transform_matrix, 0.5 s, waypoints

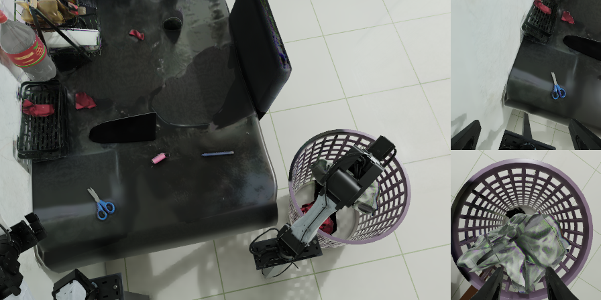R 215 -657 -36, 20 -33 -92, -84 -54 1, 47. L 152 364 326, 61 19 -77, 30 -95 0, 95. Camera -150 -118 1269, 38 -6 -92, -21 -98 -3
right matrix: 0.498 -0.844 0.200 0.215 -0.775 -0.536 -0.335 -0.657 0.390 0.011 -0.921 -0.036; gripper: 0.047
left matrix: 0.732 0.300 0.611 0.152 0.232 -0.954 0.191 0.364 0.640 0.002 -0.768 0.326; gripper: 0.095

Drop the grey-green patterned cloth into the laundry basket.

right matrix: 0.505 -0.838 0.207 0.209 -0.765 -0.546 -0.342 -0.635 0.399 0.014 -0.917 0.068; gripper: 0.070
left matrix: 0.733 0.300 0.610 0.152 0.232 -0.954 0.190 0.364 0.639 0.002 -0.769 0.326
